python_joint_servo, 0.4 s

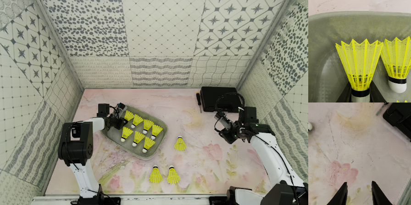R joints -7 70 56 -48 -12 -40, 297 -305 147, 47 15 -87, 55 -82 16, 37. L joints 1 111 62 -5 31 24, 448 230 26, 50 -51 -70, -58 -80 17, 25. Camera -104 49 878, 64 0 -77, -1 -100 0
right.servo_j([-0.122, 1.214, 0.979, -0.844, -0.217, -0.704])
right.gripper.move(0.037)
left.servo_j([0.020, 1.932, 1.075, -0.089, 0.542, 0.411])
left.gripper.move(0.025)

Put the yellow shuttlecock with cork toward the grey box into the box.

left.servo_j([0.012, 1.963, 1.089, -0.052, 0.503, 0.398])
left.gripper.move(0.037)
